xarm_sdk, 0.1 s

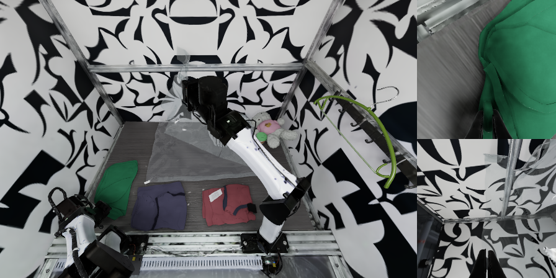R 432 18 509, 86 51 1, -3 7 -100, 1. L 131 437 21, 36 22 -90, 80 -56 18, 9. Camera -54 -57 801, 63 -1 -78, -1 -100 0
right.set_servo_cartesian([432.2, 18.3, 509.3, -89.2, 4.4, -59.5])
right.set_gripper_position(12)
left.set_servo_cartesian([130.7, 436.8, 20.8, 168.5, -22.7, 59.5])
left.set_gripper_position(86)

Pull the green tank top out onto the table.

right.set_servo_cartesian([432.1, 18.2, 509.5, -89.2, 4.4, -59.5])
right.set_gripper_position(0)
left.set_servo_cartesian([144.0, 446.2, 33.3, 166.3, -26.6, 59.2])
left.set_gripper_position(0)
